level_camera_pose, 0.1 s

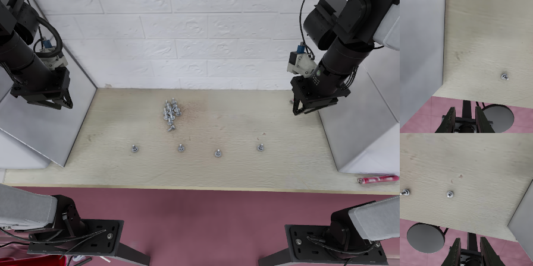R 241 375 339, -4 99 12, 98 2 21, 24. L -343 364 356, -2 99 15, 99 0 12, 25. Camera 556, -1 81 59, 100 2 0
R560594335496599512598502521024 L414591339498599515599500512025

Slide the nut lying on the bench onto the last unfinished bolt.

R564591334498599515598499520025 L414591339498599515599500512026
